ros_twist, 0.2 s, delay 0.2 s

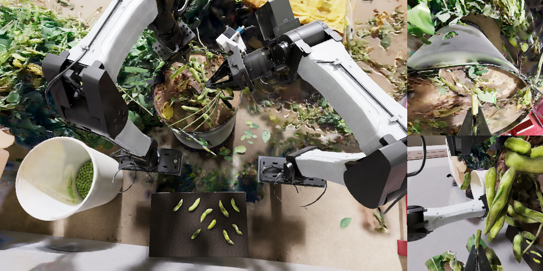R 163 35 450, -31 89 -34, 0 -36 -93, 3. L 278 122 358, -3 -21 -98, 65 -75 14, 5. Camera -71 5 927, 22 7 -97, 9 -99 -6

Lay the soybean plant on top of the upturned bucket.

right_twist: {linear: {x: -0.001, y: -0.001, z: -0.027}, angular: {x: 0.00, y: 0.00, z: 0.00}}
right_gripper: {position: 0.000}
left_twist: {linear: {x: 0.002, y: 0.000, z: -0.028}, angular: {x: 0.00, y: 0.00, z: 0.00}}
left_gripper: {position: 0.000}
